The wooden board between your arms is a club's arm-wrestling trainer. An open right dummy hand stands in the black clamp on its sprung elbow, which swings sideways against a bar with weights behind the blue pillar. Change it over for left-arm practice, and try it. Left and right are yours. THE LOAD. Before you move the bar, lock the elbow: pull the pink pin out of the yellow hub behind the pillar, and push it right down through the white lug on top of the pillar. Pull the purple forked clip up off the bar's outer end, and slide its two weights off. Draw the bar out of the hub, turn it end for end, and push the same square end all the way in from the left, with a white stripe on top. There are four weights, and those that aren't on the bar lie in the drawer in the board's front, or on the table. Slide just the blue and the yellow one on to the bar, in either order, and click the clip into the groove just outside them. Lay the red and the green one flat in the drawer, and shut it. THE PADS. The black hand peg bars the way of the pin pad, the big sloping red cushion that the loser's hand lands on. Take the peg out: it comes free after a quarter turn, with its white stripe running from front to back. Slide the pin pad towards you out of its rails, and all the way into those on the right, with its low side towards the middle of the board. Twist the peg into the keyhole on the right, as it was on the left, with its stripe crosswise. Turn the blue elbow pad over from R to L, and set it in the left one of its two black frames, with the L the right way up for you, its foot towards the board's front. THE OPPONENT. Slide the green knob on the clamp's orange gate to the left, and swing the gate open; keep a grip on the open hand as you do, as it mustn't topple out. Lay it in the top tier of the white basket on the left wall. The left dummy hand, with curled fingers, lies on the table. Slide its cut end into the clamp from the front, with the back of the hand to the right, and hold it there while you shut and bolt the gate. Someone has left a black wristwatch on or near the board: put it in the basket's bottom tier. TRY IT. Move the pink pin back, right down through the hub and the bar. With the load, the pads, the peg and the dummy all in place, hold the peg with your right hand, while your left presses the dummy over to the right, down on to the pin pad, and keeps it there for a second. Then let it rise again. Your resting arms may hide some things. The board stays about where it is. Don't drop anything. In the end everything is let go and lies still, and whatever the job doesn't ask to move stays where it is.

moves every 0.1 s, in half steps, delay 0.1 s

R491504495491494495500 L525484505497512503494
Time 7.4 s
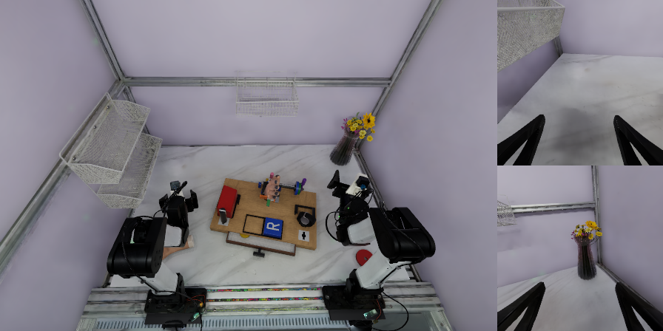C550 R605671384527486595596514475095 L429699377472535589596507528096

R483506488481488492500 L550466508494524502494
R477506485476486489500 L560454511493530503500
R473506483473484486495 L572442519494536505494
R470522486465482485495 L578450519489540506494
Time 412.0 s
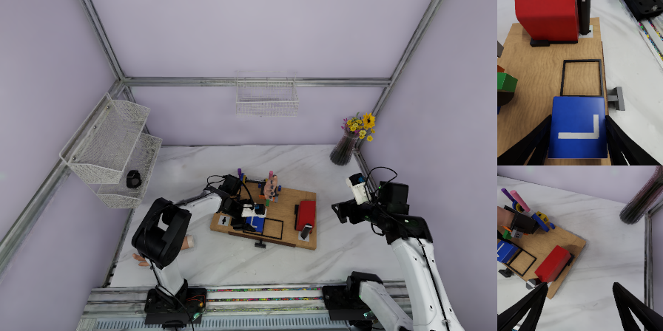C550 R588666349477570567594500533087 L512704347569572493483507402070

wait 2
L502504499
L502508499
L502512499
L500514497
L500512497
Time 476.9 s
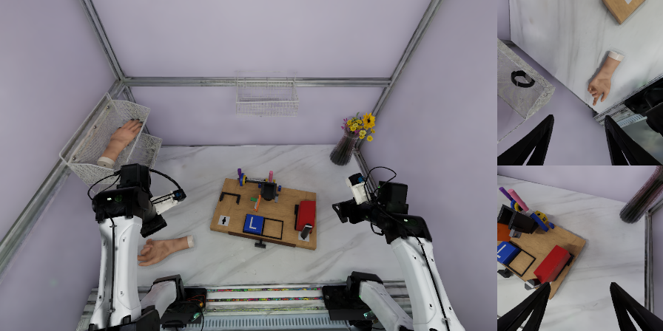C550 R588667350477571567595500532080 L428660330482594530552535422071

L516574469468516502500
L517578471467516504500
L525600467461520503500
L518578468466516502500
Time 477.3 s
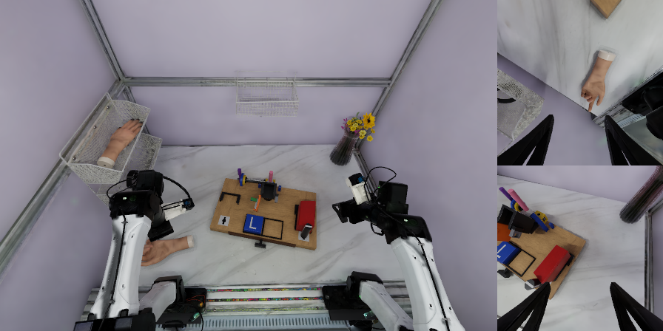C550 R588667350477571567595500532080 L431669329482596524547529417071

L514578473466514502500
L515584477466516502500
L518598475461518503500
L513580471466514502500
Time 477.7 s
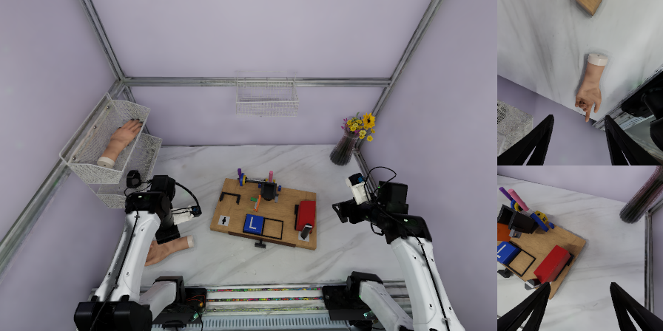C550 R588667350477571567595500532080 L435681329483598514539520410071

L508566475471512503505
L508556475474512503505
L507558471471512503500
L505554468470512504500
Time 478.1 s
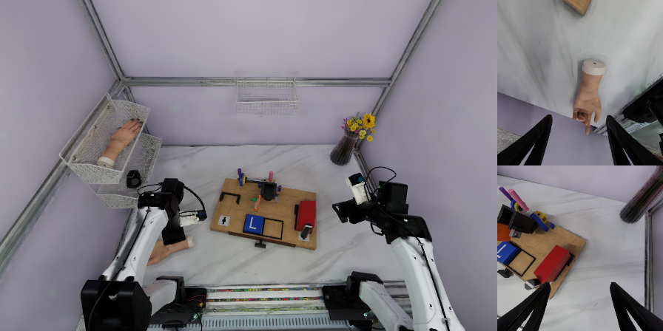C550 R588667350477571567595500532080 L437690331484598510535515407075

L504548466473510504500
L502542465473510504500
L501538460473508504500
L499538457471508503500
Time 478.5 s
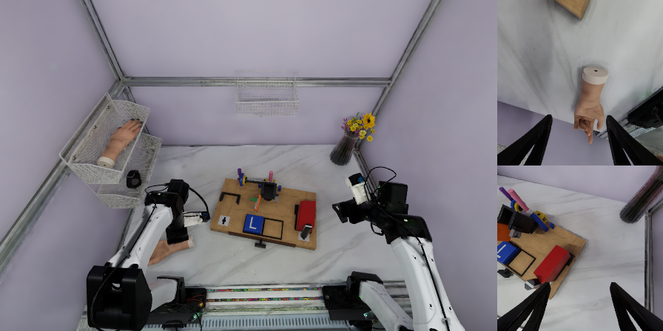C550 R588667350477571567595500532080 L438695333484598508532513406075

L499538457471508503500
L499538454471508503500
L499532454473508504500
L498526453474506503500
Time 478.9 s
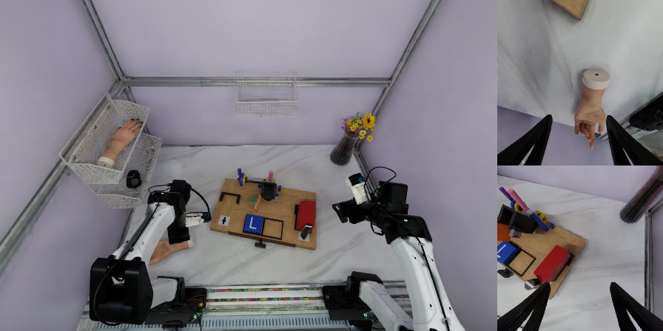C550 R588667350477571567595500532080 L439697334483598507531511405075

L495520453474506503500
L494520451474504503500
L495520450474504503500
L495520450474504503500
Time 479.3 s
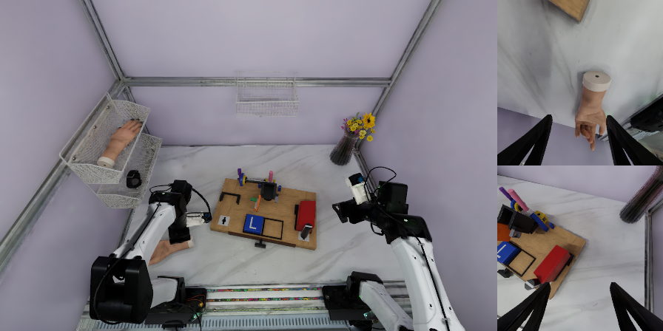C550 R588667350477571567595500532080 L439698334483598507530512405075

L495516453474504503500
L495510463481504502500
L496504473487502503500
L497500484493502501500
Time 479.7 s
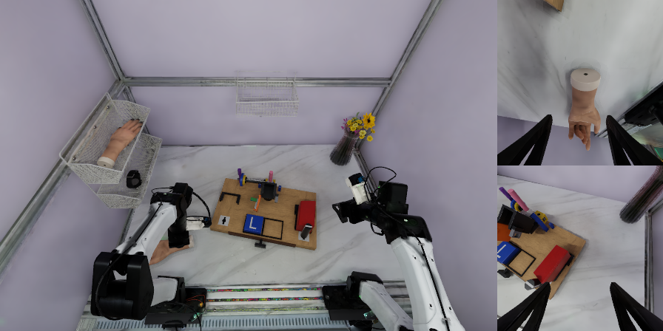C550 R588667350477571567595500532080 L439700329483598498528503404075

L499498493
hold
hold
hold
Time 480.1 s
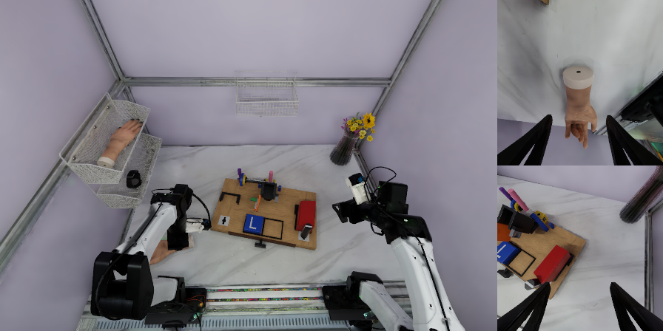C550 R588667350477571567595500532080 L439700327482598495527501404075

hold
L497522503
L493542501
L493550501
L492546509504500499495
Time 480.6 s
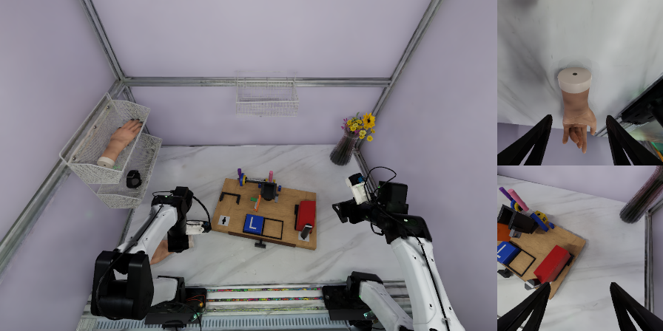C550 R588667350477571567595500532080 L438703326482598495527500404075

L493538516507500499495
L494534518507500499500
L494530515
L494526515
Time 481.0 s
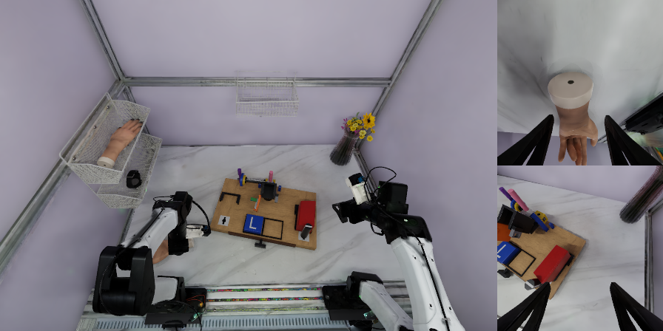C550 R588667350477571567595500532080 L437710326482598494527499404071

L494522512
L496522511
L495522509
L496520508
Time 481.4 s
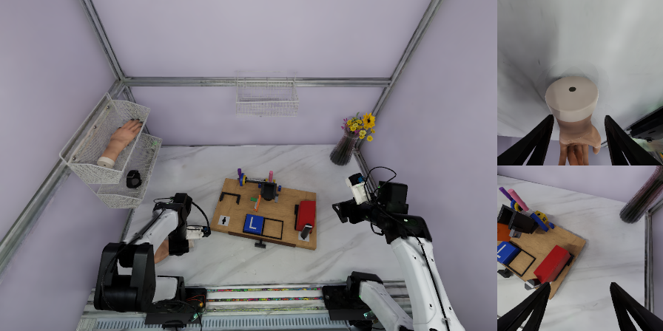C550 R588667350477571567595500532080 L437713326482598495526500404071

L496514508
L498508510
L496506508
L497506505
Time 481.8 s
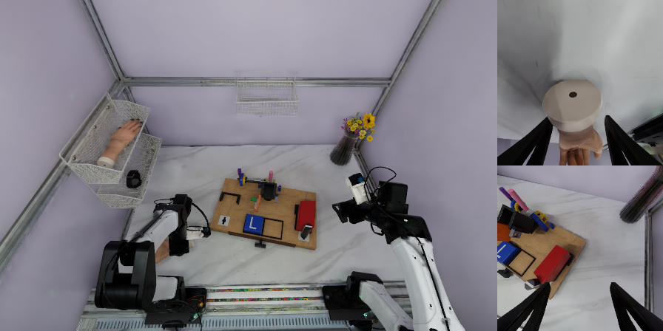C550 R588667350477571567595500532080 L437714326482598496526501403071

L498506504
L498504504
hold
hold
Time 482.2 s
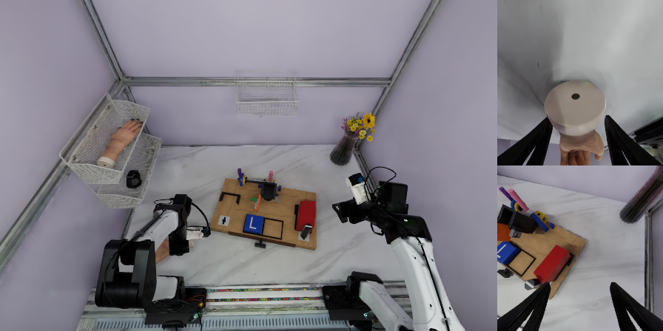C550 R588667350477571567595500532080 L436715327482598496527501404071

hold
hold
L499500498500500500460
L499500498498500501460
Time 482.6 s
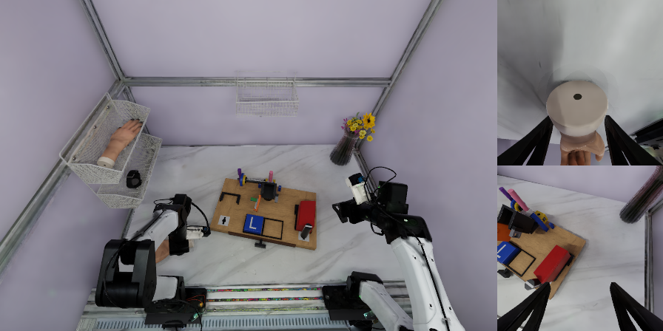C550 R588667350477571567595500532080 L436715327482598497527501404061

L502500499500500500460
L500500497498500501460
L500500497498500501460
L500500497500500500460
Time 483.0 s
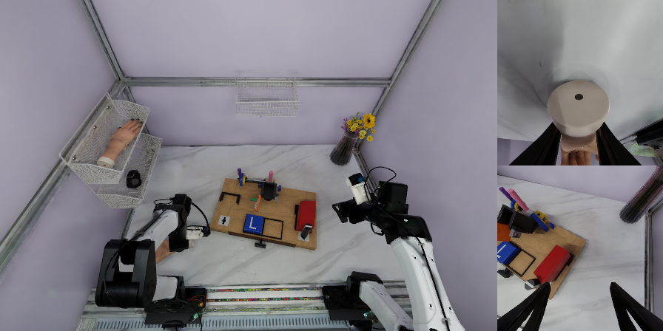C550 R588667350477571567595500532080 L436715327482598497527502404045

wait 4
L500484497
L500468497
L500444497
L500420503
L499400511
